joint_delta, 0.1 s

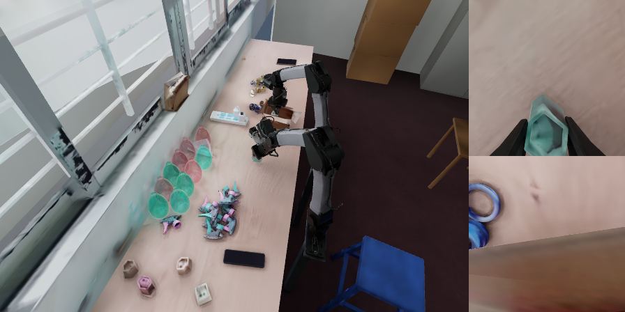R joints -38 112 84 -63 7 64, 273 -461 65, -9 -7 -99, -97 21 7, 3. L joints -46 104 67 -21 0 -5, 314 -86 77, 38 -37 -85, -67 -74 3, 40. Camera 195 756 949, 19 -66 -73, -96 -27 0

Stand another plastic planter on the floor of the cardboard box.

R512517520515492507497 L503537479550493502482
